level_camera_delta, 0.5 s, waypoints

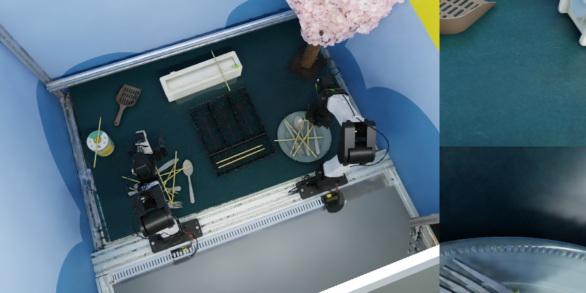R 388 1327 518, -1 100 0, 82 1 -57, 4. L -284 1292 434, -11 39 91, 98 -9 16, 93. Camera 1364, 0 95 30, 100 0 0

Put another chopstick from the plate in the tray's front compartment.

R500406500499500500496 L500500500
